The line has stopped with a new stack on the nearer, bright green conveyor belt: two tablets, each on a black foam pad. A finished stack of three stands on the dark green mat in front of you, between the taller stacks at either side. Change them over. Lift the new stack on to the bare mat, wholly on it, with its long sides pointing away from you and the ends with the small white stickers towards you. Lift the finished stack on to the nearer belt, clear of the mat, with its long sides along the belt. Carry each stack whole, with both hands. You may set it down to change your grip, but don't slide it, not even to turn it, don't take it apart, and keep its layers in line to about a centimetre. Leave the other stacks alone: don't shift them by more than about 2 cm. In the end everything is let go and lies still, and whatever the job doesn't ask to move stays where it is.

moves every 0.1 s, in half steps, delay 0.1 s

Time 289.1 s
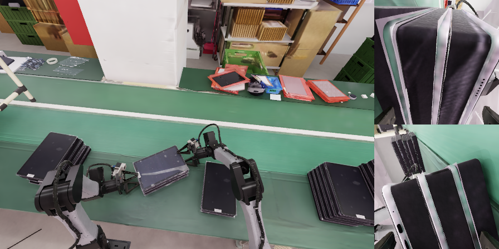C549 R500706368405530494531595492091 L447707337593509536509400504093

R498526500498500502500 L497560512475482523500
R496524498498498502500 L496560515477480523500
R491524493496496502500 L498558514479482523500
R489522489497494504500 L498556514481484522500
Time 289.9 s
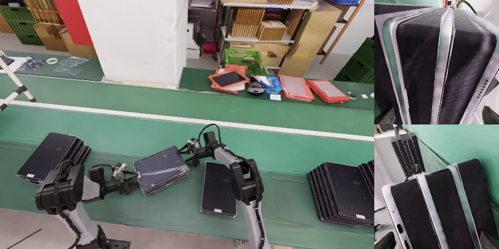C549 R500706368405530494531595492091 L447707337593509536508400505092

R477518475491490509500 L506544513488490520500
R477518475491490509500 L506542513488490520500
R477518475493488507500 L506542513488490520500
R477518473493488509500 L506542513488490520500
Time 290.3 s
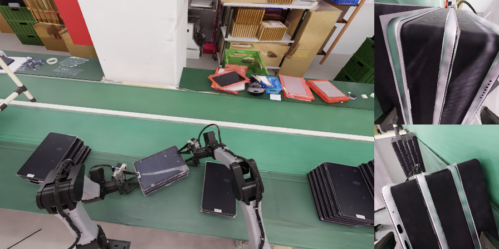C549 R500706368405530494531595491091 L447707337593509537508400505088

R477518475493490507500 L506542513488490520500
R477518475491490507500 L506542513488490520500
R477518473493490507500 L506542513488490520500
R477518475493490509500 L506542513488490520500
R470504467493486513500 L507540509488488520500
R463492462494482517500 L510536503486488520500
R459484459494480519500 L510534503488486522500
R454476455496478521500 L511530505490486521500
R450470452497476525500 L511526507492486521500
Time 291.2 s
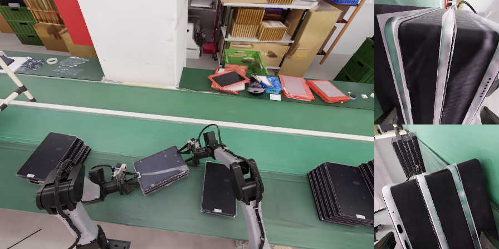C549 R500706368405530494531595491091 L448707337592511538511401503088

R448464450497474525500 L511522507494488519500
R447462448497474527500 L511522507494490517500
R447458448499472526500 L511518509496490517500
R445454448499472528500 L511514509498490516500
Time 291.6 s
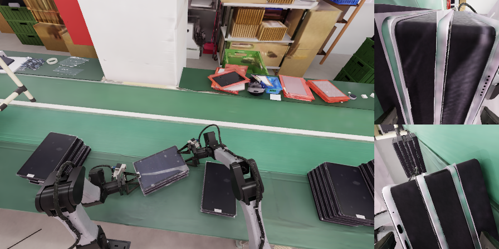C549 R500706368405529494530595489091 L448707337591513540513401502088

R445450448501470528500 L511510511502488518500
R445448448501470528500 L511506511504488518500
R445446448504470530500 L511502511506490515495
R445444448504470530500 L512500513508490513495
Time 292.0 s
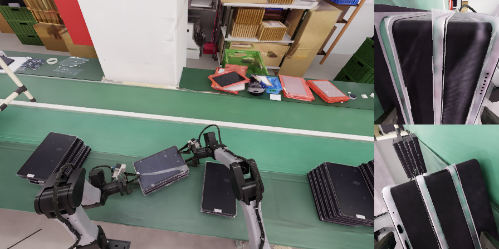C549 R500706368405529494530595489091 L449708337589516543517401500087

R445444448504470530500 L509498511507492511500
R445444448504470530500 L510496513507494509500
R447444446503470528500 L510496513505496509500
R447446446501470528500 L510496513505498509500
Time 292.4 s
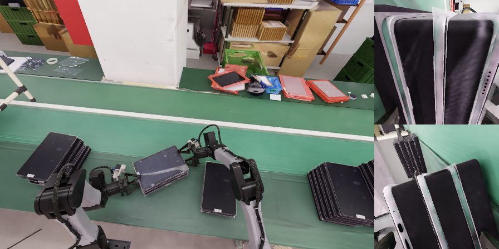C549 R500706369404529494529595490091 L449708336588517545519402500084

R447446446501470528500 L510496513505498509500
R447446446501470528500 L510496513505498507500
R447446446501470528500 L510496513505498507500
R447446446501470528500 L510496513505498507500
